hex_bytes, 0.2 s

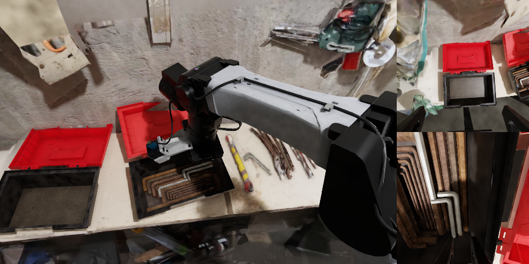R 8 497 284, -2 100 4, -26 -4 97, 22. L -363 255 211, 1 88 47, 100 -2 0, 95. Camera 555, 0 81 58, 100 -1 0

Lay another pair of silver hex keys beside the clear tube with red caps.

8057FA8148067FC806C27800800800800800800000
